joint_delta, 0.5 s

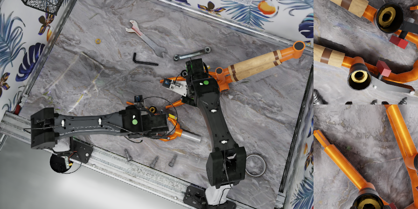R joints 31 110 94 -60 0 -62, 359 -83 115, 18 13 -97, 98 4 19, 28. L joints -62 94 76 -63 -6 -89, 168 26 119, 16 -6 -99, 45 -88 13, 29. Camera 15 -73 1181, 23 8 -97, 35 -94 0

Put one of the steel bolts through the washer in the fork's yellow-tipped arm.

R503464491501500497504 L495416393491611417493
